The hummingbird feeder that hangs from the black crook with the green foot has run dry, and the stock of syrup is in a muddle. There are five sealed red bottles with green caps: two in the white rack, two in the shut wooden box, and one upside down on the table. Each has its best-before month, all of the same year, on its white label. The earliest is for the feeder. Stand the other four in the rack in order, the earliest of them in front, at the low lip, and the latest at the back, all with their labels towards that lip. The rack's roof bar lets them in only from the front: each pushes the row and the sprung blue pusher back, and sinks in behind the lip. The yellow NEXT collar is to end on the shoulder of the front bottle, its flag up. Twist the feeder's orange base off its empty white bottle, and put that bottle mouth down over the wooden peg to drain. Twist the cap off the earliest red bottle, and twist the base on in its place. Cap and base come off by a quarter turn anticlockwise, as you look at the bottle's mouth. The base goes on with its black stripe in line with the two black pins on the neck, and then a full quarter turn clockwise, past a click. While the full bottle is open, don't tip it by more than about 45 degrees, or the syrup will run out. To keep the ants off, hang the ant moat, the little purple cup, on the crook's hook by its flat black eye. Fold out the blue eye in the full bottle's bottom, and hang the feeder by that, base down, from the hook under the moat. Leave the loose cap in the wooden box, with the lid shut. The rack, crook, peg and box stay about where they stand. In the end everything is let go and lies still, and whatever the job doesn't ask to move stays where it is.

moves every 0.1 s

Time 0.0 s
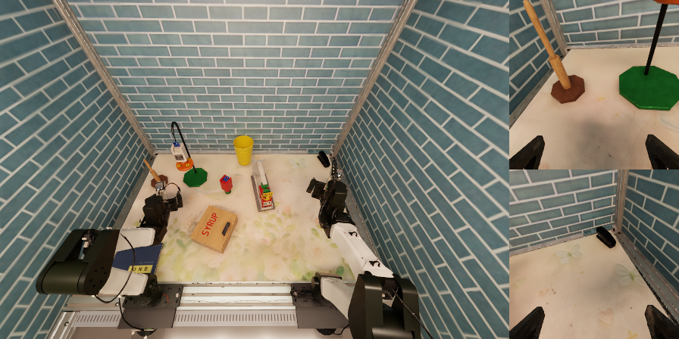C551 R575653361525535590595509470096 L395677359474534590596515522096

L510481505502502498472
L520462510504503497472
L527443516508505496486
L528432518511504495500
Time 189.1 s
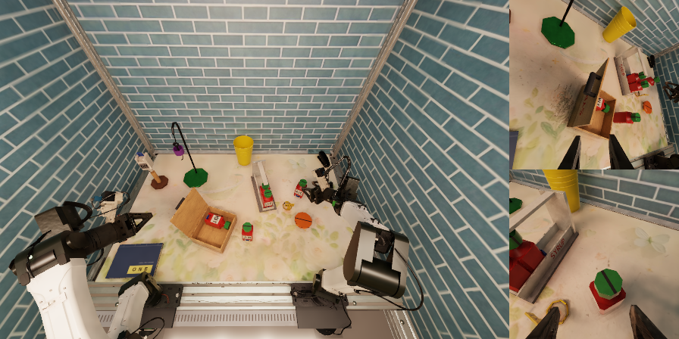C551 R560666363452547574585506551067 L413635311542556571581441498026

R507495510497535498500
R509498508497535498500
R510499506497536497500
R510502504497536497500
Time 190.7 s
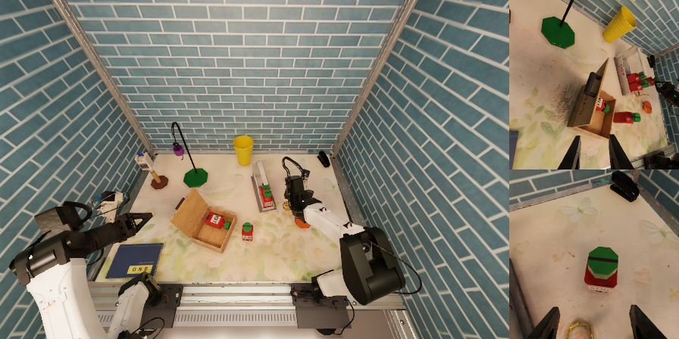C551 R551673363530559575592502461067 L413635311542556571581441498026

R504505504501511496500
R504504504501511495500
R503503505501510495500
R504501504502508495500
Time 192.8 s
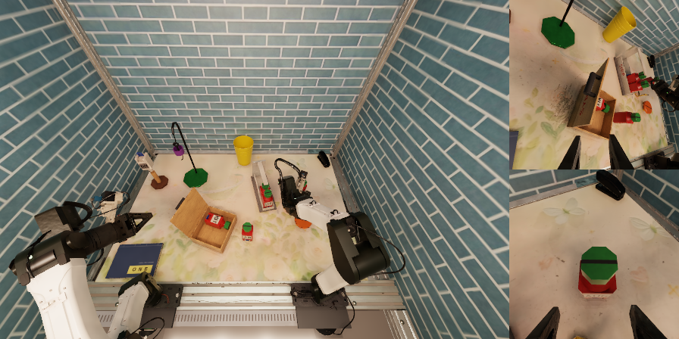C551 R553678366543557570586497450067 L413635311542556571581441498026

R512516516501501501500
R508511517503500502500
R508513518503500502500
R506509513502499502500
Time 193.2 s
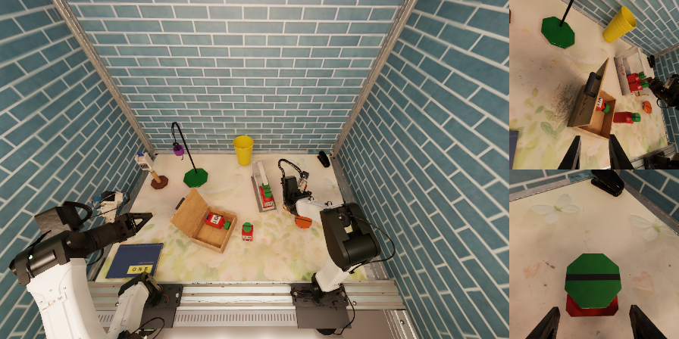C551 R557684370544557569585497448067 L413635311542556571581441498026

R504505512503499502500
R503503512503499503500
R503506511502499502500
R504508510
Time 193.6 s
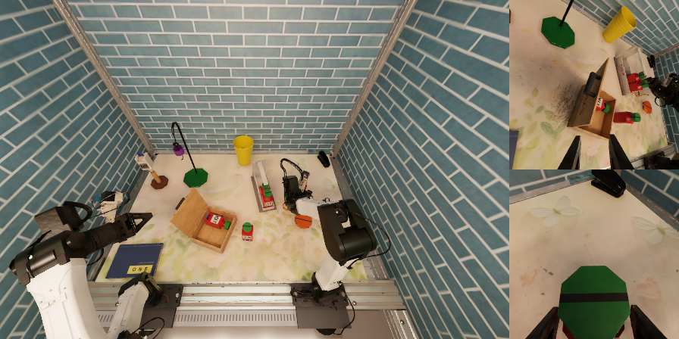C551 R558686373544556570585499448067 L413635311542556571581441498026

R504506509
R504505509
R504505509
R503505507
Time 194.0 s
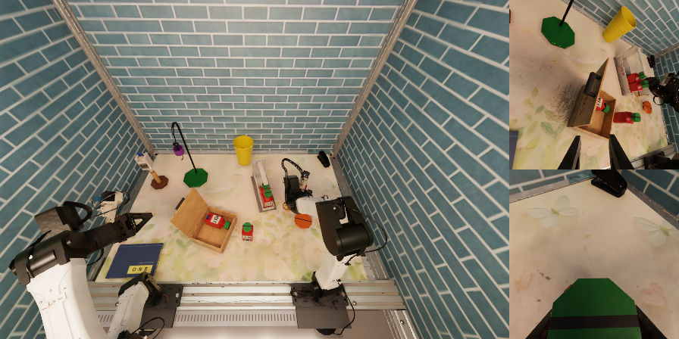C551 R559687375544556570585499448067 L413635311542556571581441498026

R502504505
R501502503
R501501502
R501501502
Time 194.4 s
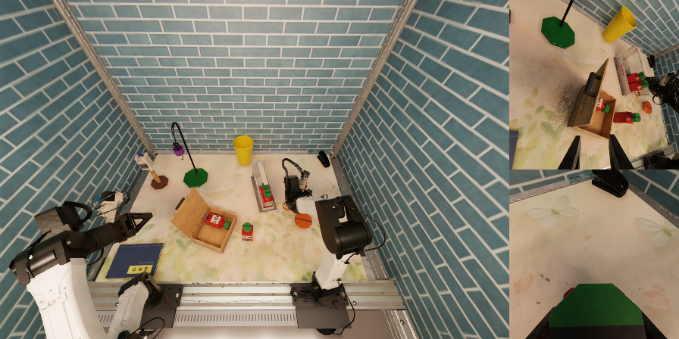C551 R559688376544555571585499448067 L413635311542556571581441498026

R501501502
hold
hold
hold
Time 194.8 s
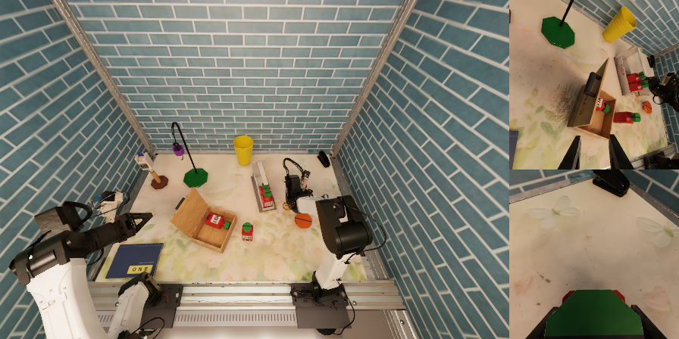C551 R560688376543556571586500449067 L413635311542556571581441498026

hold
hold
R500500500500501500469
R500500500500501500469
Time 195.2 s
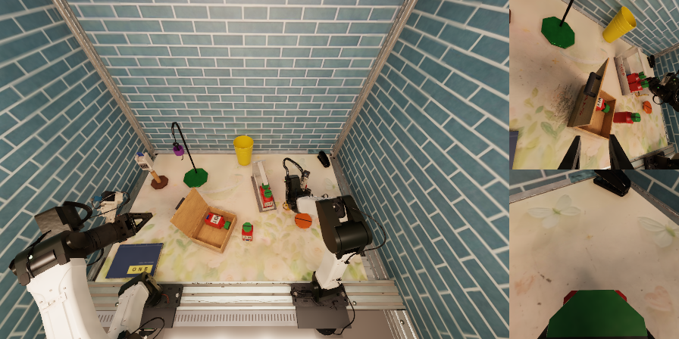C551 R560688376542556571586500449053 L413635311542556571581441498026

R500500499500501500483
R501500498500501500491
R501500499500501500491
R500500499500501500491
R500500499
R501500499
R502500499
R501500499
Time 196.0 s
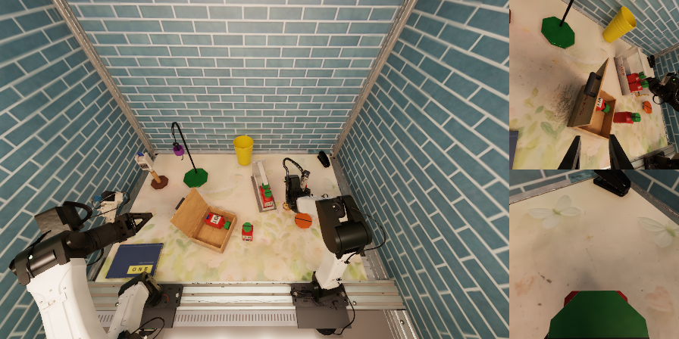C551 R560688376542556571586501448046 L413635311542556571581441498026

hold
hold
hold
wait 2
R498484498499499499490
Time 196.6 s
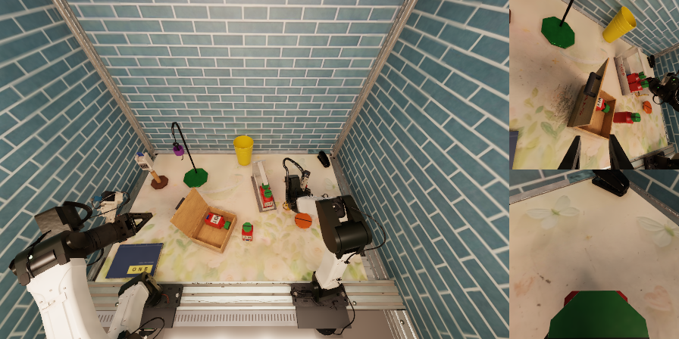C551 R560688376543556571585501448046 L413635311542556571581441498026

R495468498498498499490
R492462485497495499490
R489457474499492500490
R487462472500490500490
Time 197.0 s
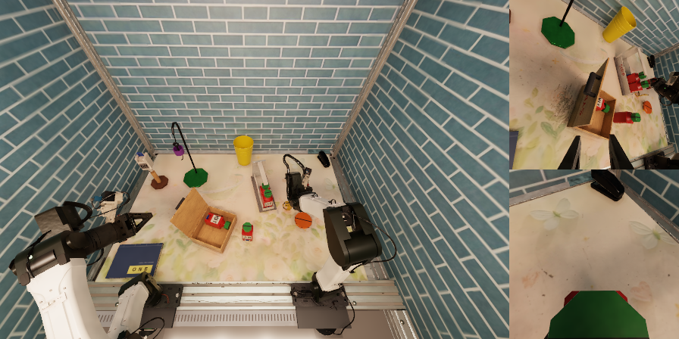C551 R559679372542558570586498450046 L413635311542556571581441498026

R482466462499487500490
R478468455497484500490
R474471453498482500490
R473471458500482501490
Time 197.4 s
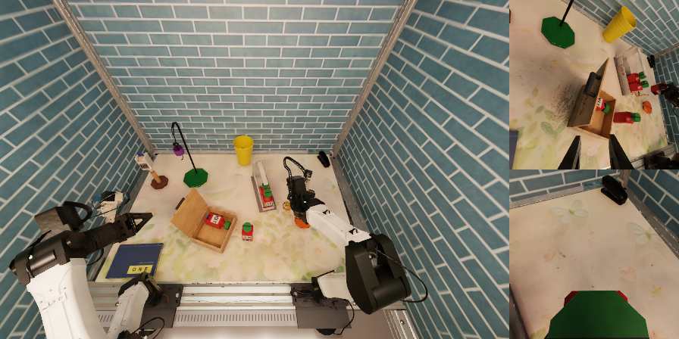C551 R553668359533558574592498461046 L413635311542556571581441498026

R473478462499482501490
R470488464498481500490
R467492464498480500490
R467494467499480501490
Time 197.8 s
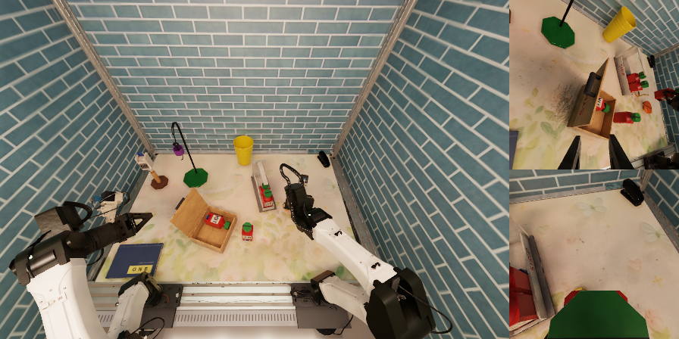C551 R546663349522559578597498475046 L413635311542556571581441498026

R463498472501479502490
R459502476503479503490
R461504482504480503490
R462510489504481504490
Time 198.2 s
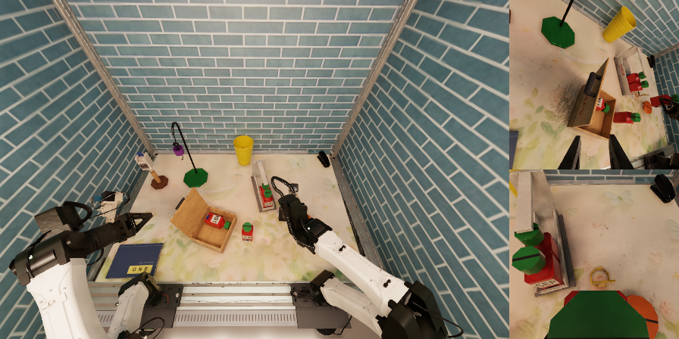C551 R535665339505561579600497496046 L413635311542556571581441498026

R462512496506482505490
R460512499507483505490
R464508501506485505490
R470506505506488506490
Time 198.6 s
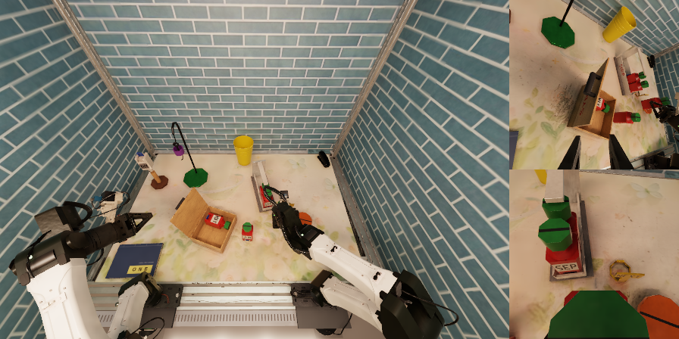C551 R527673337495561579600497509046 L413635311542556571581441498026

R475503507506490506490
R478505506506491506490
R479504505505492505490
R481501505506492505490
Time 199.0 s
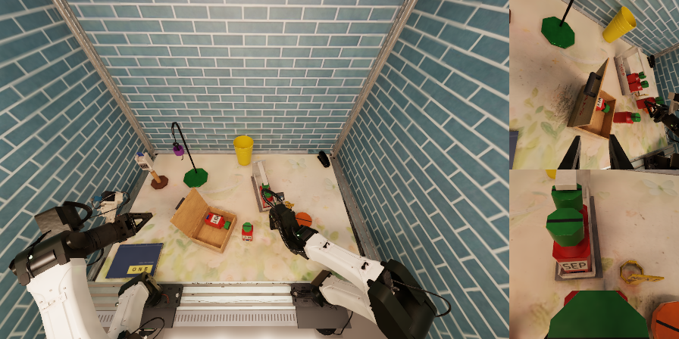C551 R524677338491561579599498513046 L413635311542556571581441498026

R482498505506493505490
R483498504505493505490
R484498503505493505490
R484499503505493505490
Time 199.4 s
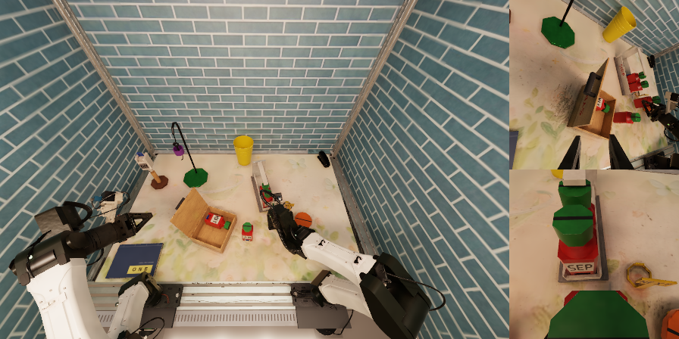C551 R522679339489561579599498515046 L413635311542556571581441498026

R485498502504494504490
R486496502504494504490
R487493502505495504490
R489491502505495505490
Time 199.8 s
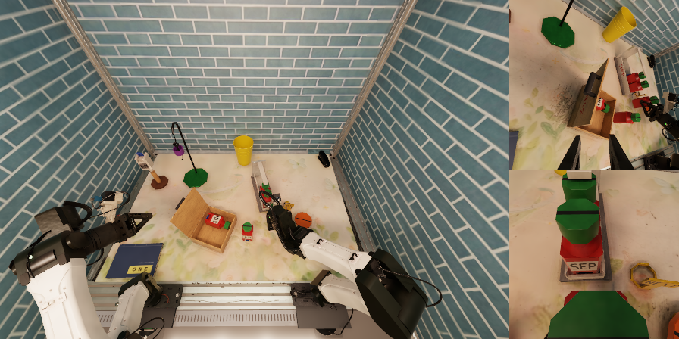C551 R521681339488561579599498516046 L413635311542556571581441498026

R489492501505495504490
R490493501504496504490
R491493501504496504490
R492493501503496504490
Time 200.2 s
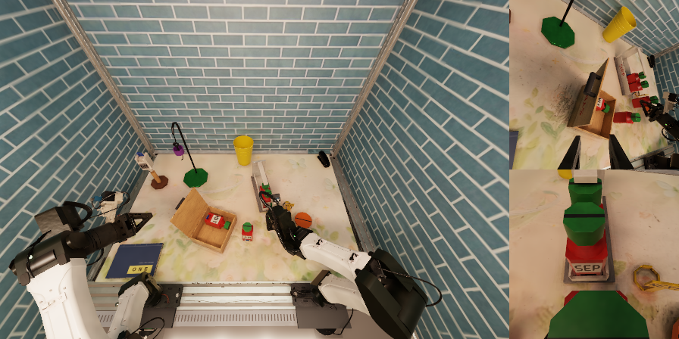C551 R519680339486559579598499518046 L413635311542556571581441498026

R494494501503497503490
R496494501502498502490
R498495501
R499496501
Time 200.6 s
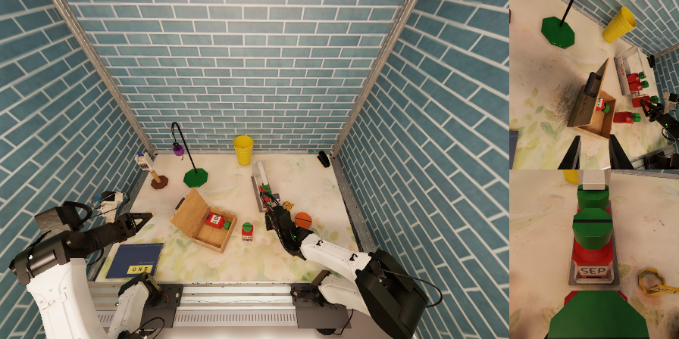C551 R518679339483558580598501521046 L413635311542556571581441498026

R500497500
hold
hold
hold
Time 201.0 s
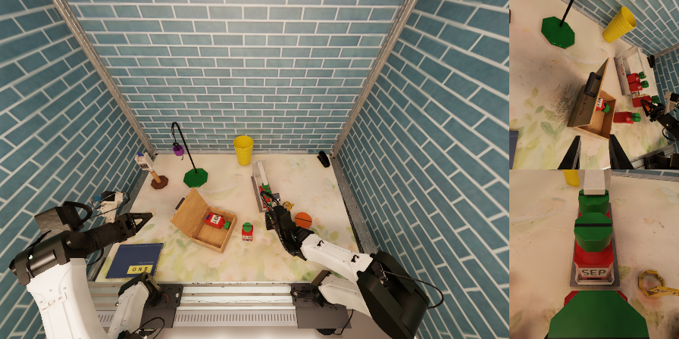C551 R518679339482557580598501521046 L413635311542556571581441498026

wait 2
R499502510500501499490
R498503520500502498490
R496502527500502498490
R494496532
R493491532504501501490
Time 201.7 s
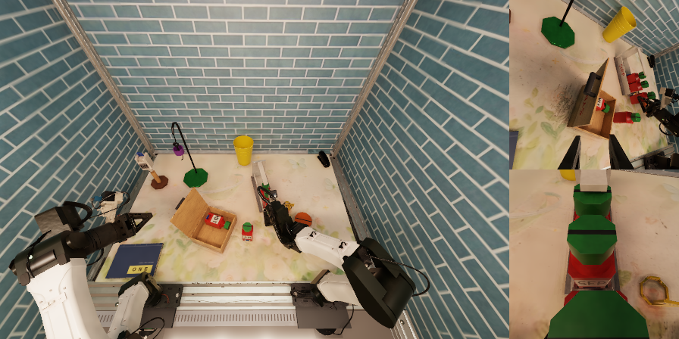C551 R517681343485560579598498520046 L413635311542556571581441498026

R492491532504500501490
R492494531
R493494531
R493492534503501502490
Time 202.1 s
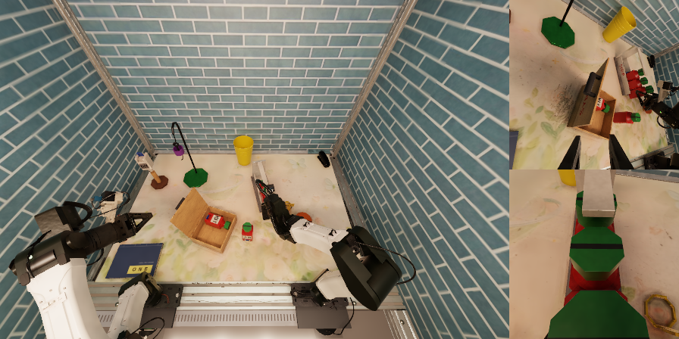C551 R515681350485560579598498521046 L413635311542556571581441498026

R493491534503501502490
R495491527504501502490
R497491520504501502490
R498491514504501503490
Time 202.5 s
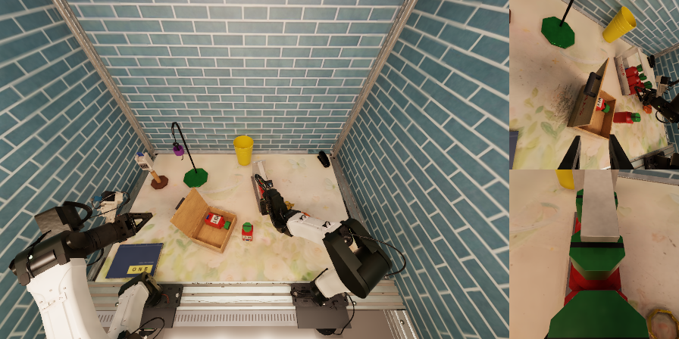C551 R514682356485561578598497520046 L413635311542556571581441498026

R498495513504501503490
R498499513504501503490
R497503512504501503490
R496506511504500502490
R497508508503500502490
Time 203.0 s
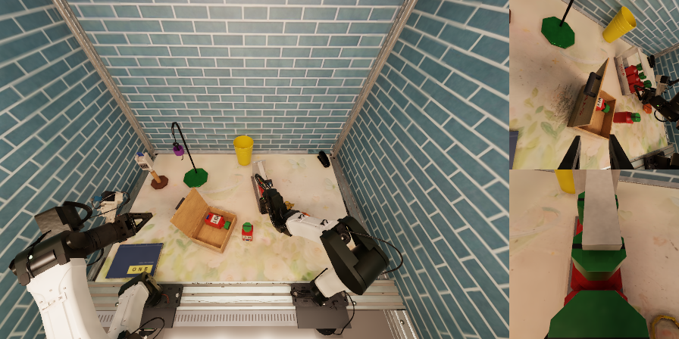C551 R513682357485558580598498520046 L413635311542556571581441498026

R498511506
R499514504
R500515503
R500513502
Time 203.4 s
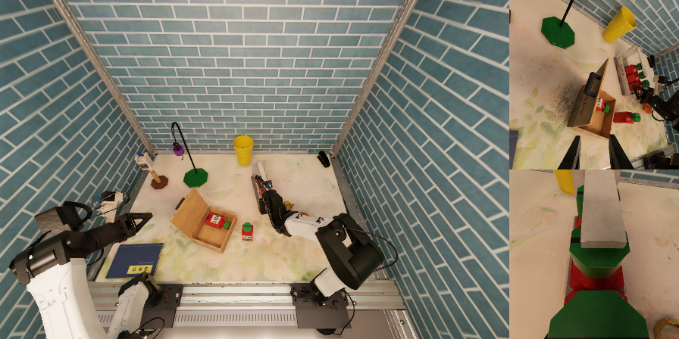C551 R513684358485557581598498520046 L413635311542556571581441498026

R500510502
R500508502
R500507502
R501507502
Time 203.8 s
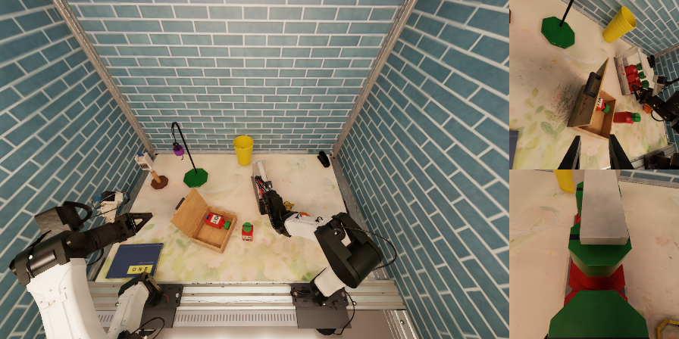C551 R513685358485557581598498520046 L413635311542556571581441498026

R501507502
R500505502
R499504501
R500504501
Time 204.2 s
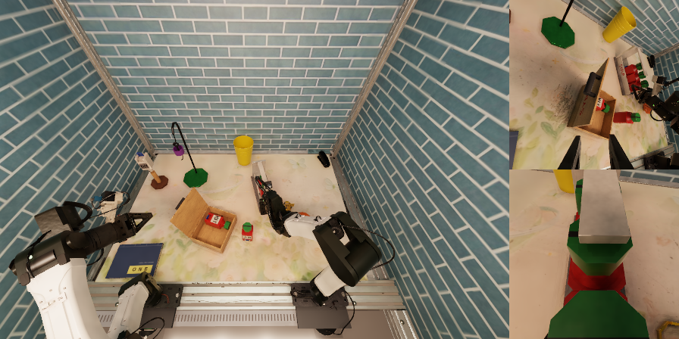C551 R513685358484557581598498520046 L413635311542556571581441498026

R500504501499500500519
R500504500499500500519
R501504499499500500514
R502505498
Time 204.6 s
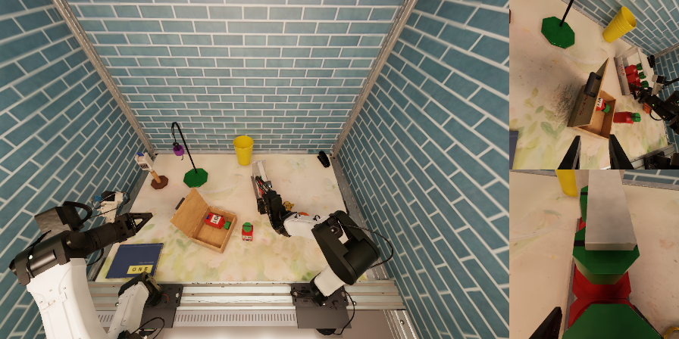C551 R512685359483555582598500521064 L413635311542556571581441498026

R503505497
R503505497497501498500
R503505497498501498500
R503505497
R503503498
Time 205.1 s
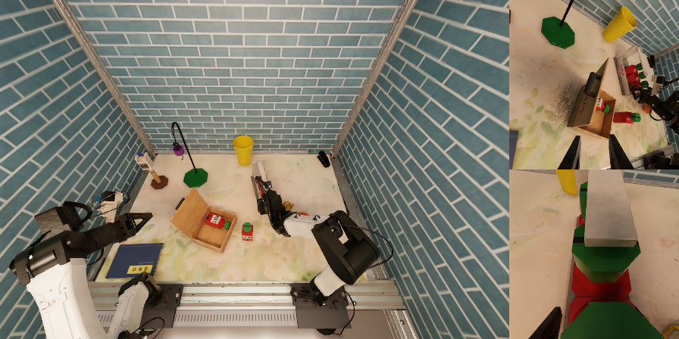C551 R512685359483556581598499521064 L413635311542556571581441498026

R503503498
R502503499
R502501499
hold
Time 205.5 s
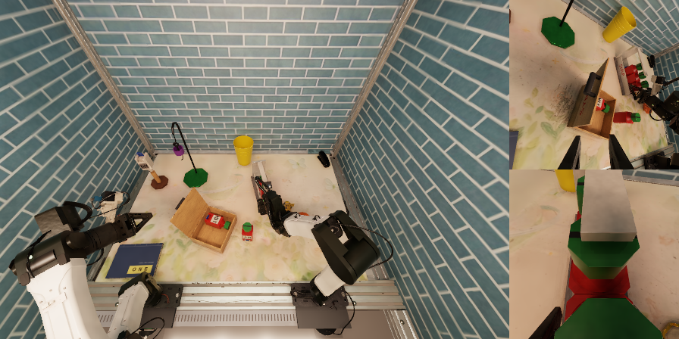C551 R513686359484557581598499520064 L413635311542556571581441498026

hold
hold
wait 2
R504495486498500499500
R508490473497501498500
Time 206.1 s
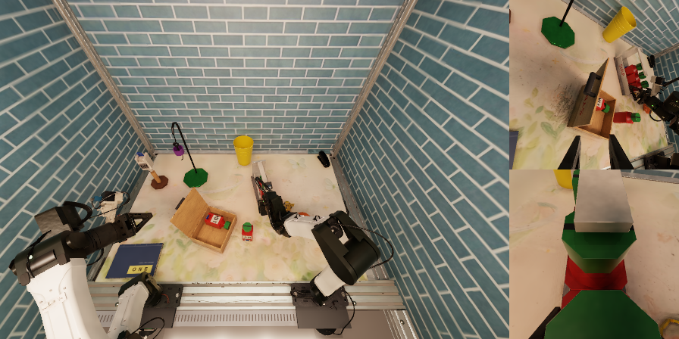C551 R514687358485558580598498520064 L413635311542556571581441498026

R512484465497501498500
R510472460
R511469457499501499500
R513477454496503498500
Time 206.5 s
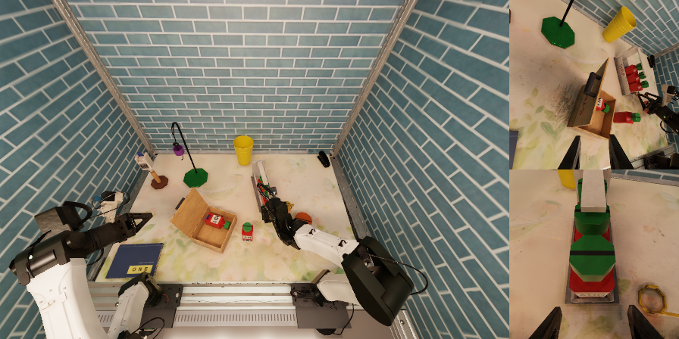C551 R517677345485558580598498520064 L413635311542556571581441498026

R516488453494505498500
R519499453491506497500
R521506452490507496500
R521505452491508497500
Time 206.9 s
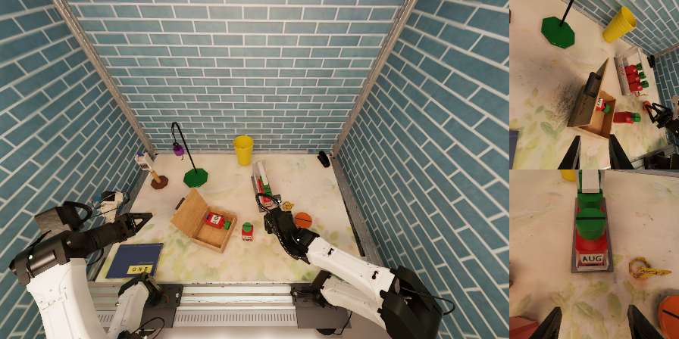C551 R520673331487562578599499517064 L413635311542556571581441498026

R521504452492509497500
R519505466494508497500
R513501467495509497500
R506496465497511498500
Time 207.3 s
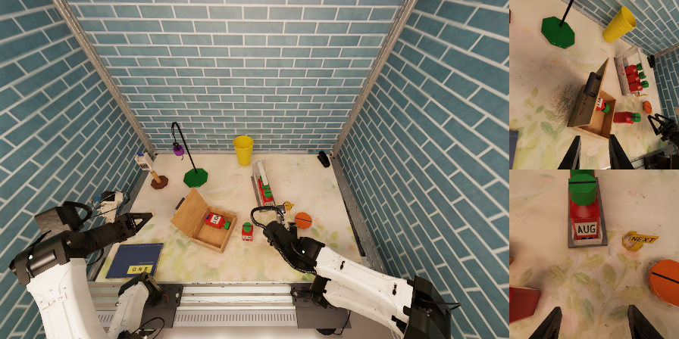C551 R522675318492567574599498512064 L413635311542556571581441498026

R499489462499511499500
R492484468502513501500
R488487473504514501500
R483490474506513501500
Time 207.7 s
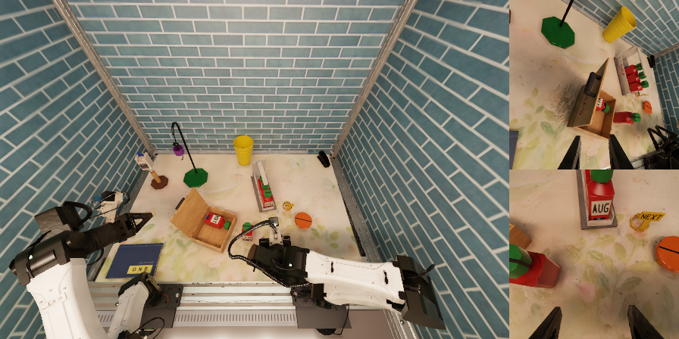C551 R515673306496568573600497508064 L413635311542556571581441498026

R491490484506512502500
R485490494508510503500
R477490500509508504500
R467491501509505502500
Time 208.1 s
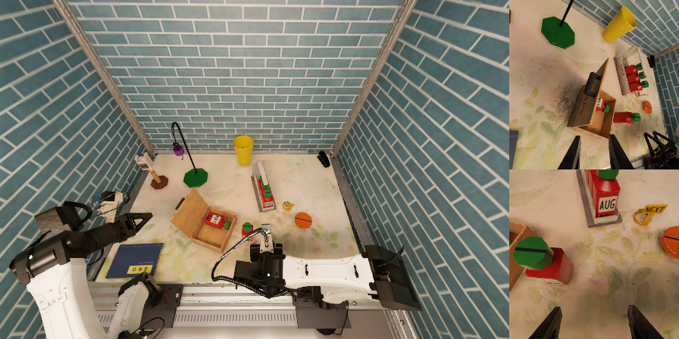C551 R507674303501564577600498500064 L413635311542556571581441498026

R469491500508503502500
R473491505507502503500
R477492507507501502500
R478494508506500501500
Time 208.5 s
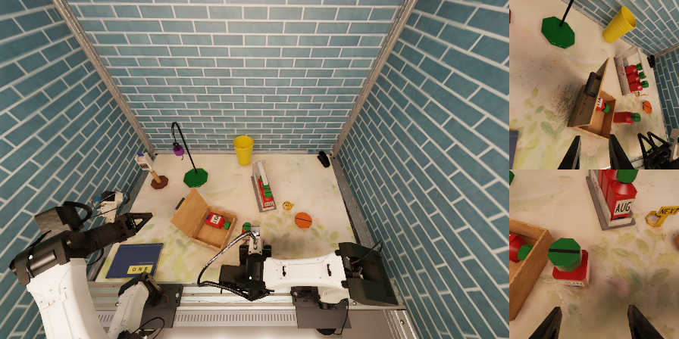C551 R499674303501561579600500499064 L413635311542556571581441498026

R480494508505499500500
R483494507505499500500
R485493506504499500500
R487493506504499499500
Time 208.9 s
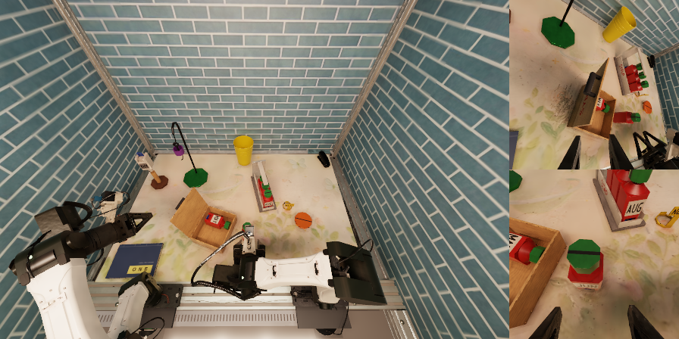C551 R494675304500560580600501499064 L413635311542556571581441498026

R488493506504499498500
R489493506504499498500
R490493506504499498500
R493493506504499498500
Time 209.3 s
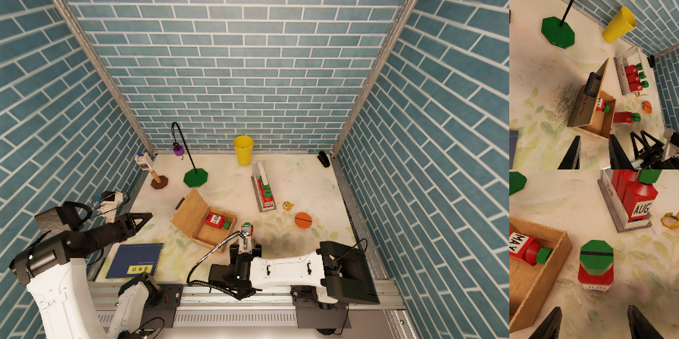C551 R491676305500559581600501499064 L413635311542556571581441498026

R495492505504499498500
R497492504503499498500
R498492504503499498500
R498492504503499498500
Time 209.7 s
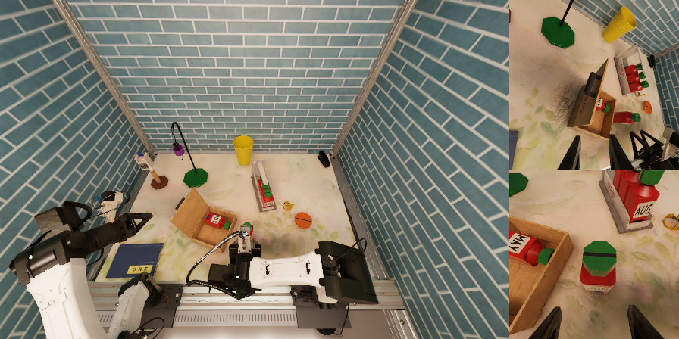C551 R490676305499558581600501500064 L413635311542556571581441498026

R499492504503499497500
R499493503502500498500
R500496502
R502499501
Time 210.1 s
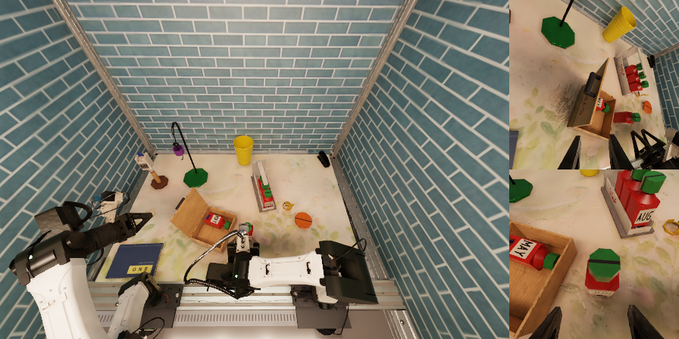C551 R489673306499556583600501500064 L413635311542556571581441498026

R503501500
R502501500
hold
hold
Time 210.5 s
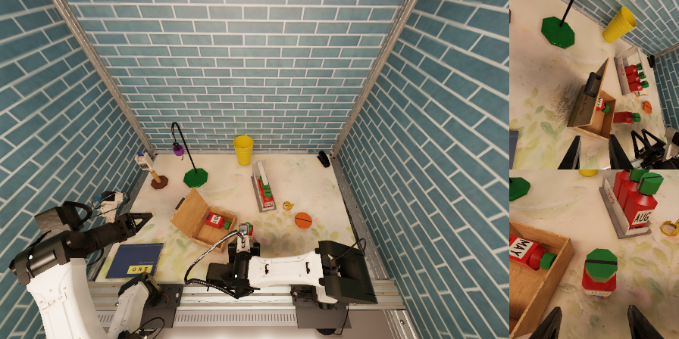C551 R490674306500556583600499500064 L413635311542556571581441498026

hold
hold
R501510509500501501500
R502520518500503501500
R502519516
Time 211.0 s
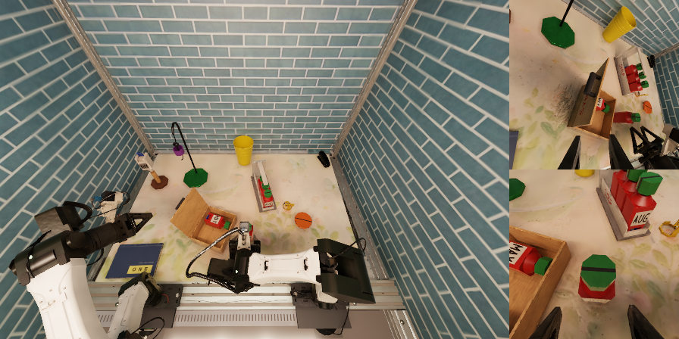C551 R491676310503556583600499497064 L413635311542556571581441498026

R502523515500502500500
R500521513
R500521513500501502500
R500517510
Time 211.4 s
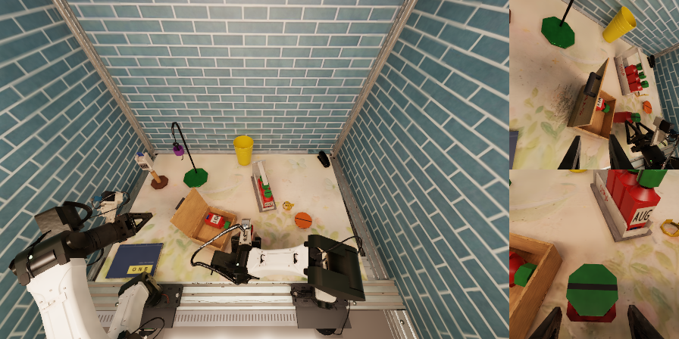C551 R492682315506556583600498494064 L413635311542556571581441498026

R498514507
R499513506499500503500
R501514506
R501514506
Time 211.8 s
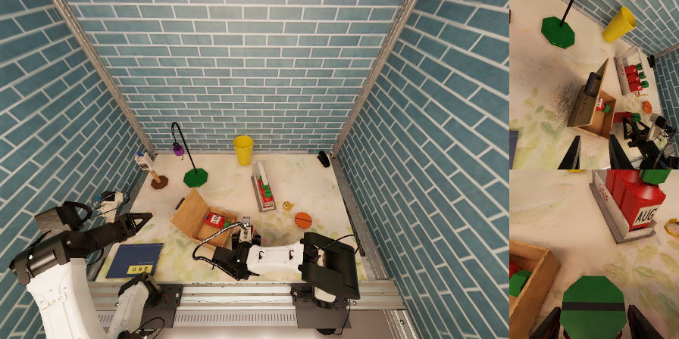C551 R492684318506555583600499493064 L413635311542556571581441498026

R500514504499500501500
R500514503
R500514503
R501512503
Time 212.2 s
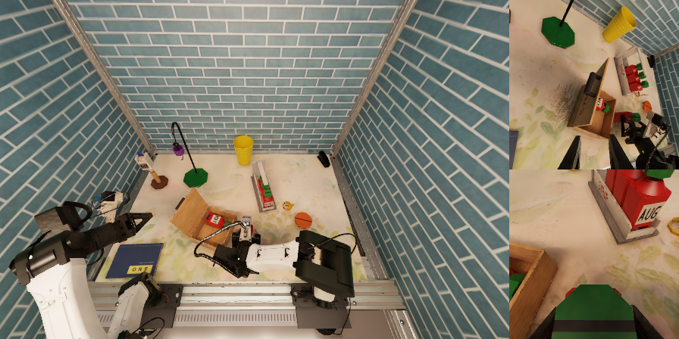C551 R492686319507555583600499492064 L413635311542556571581441498026

R500510501
R500508499
R500508498
R501508497
